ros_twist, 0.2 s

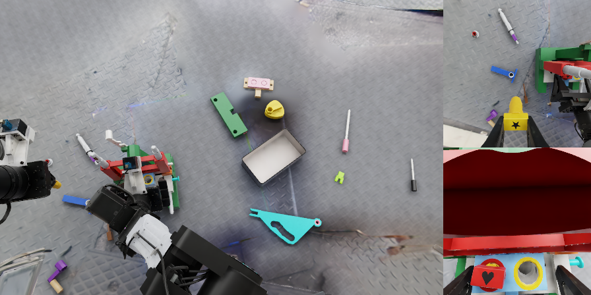R 413 75 96, 69 -10 -72, -15 -99 -1, 88. L 422 241 267, 26 -6 -96, -14 -99 2, 25. Camera 165 -64 875, 34 -10 -93, -29 -96 0

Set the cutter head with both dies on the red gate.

right_twist: {linear: {x: 0.000, y: 0.000, z: 0.000}, angular: {x: 0.00, y: 0.00, z: 0.00}}
right_gripper: {position: 0.089}
left_twist: {linear: {x: 0.000, y: 0.000, z: 0.000}, angular: {x: 0.00, y: 0.00, z: 0.00}}
left_gripper: {position: 0.000}
